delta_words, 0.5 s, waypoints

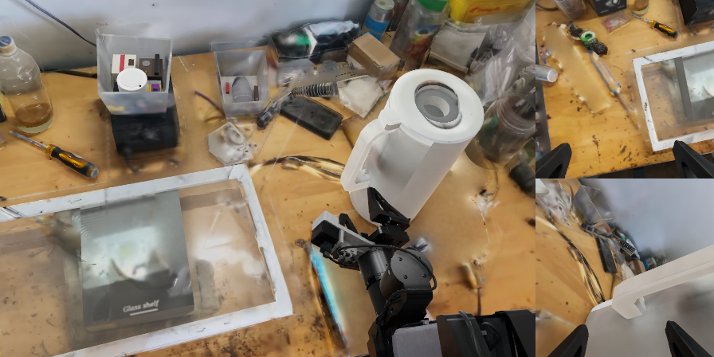R 227 777 419, -17 14 97, 46 -86 21, 71. L -399 583 242, -6 87 49, 100 3 6, 92. Camera 893, 8 85 51, 100 -10 0

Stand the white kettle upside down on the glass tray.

R left 10 down 2 away 53 tipaway 1 close 1 L right 0
